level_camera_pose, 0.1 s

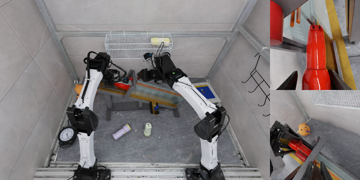R 26 567 584, -69 50 53, 71 35 61, 16. L -111 634 578, 35 87 35, -22 44 -87, 61. Camera 896, 0 77 63, 100 0 0
R506642396431550553571535561016 L472659394535587535478544413061

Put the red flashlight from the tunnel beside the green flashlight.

R507641396432550553572534561000 L472659393536588532479541411018
